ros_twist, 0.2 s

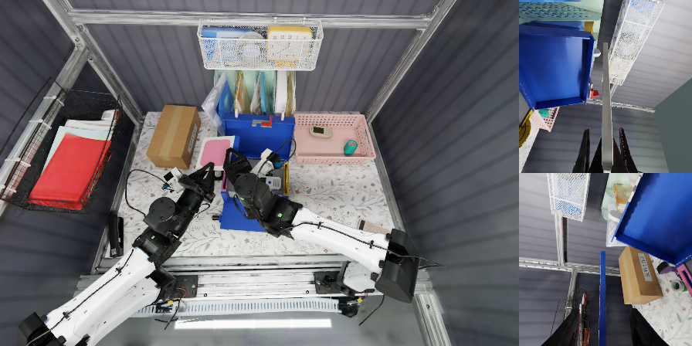R 332 61 313, 92 36 -16, -7 -25 -97, 46. L 305 125 303, 90 -43 4, 5 21 98, 5. Camera 1 1 850, 46 -2 -89, -3 -100 1

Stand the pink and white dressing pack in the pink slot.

right_twist: {linear: {x: -0.001, y: -0.002, z: 0.000}, angular: {x: 0.00, y: 0.00, z: 0.00}}
right_gripper: {position: 0.045}
left_twist: {linear: {x: 0.000, y: 0.000, z: 0.000}, angular: {x: 0.00, y: 0.00, z: 0.00}}
left_gripper: {position: 0.000}
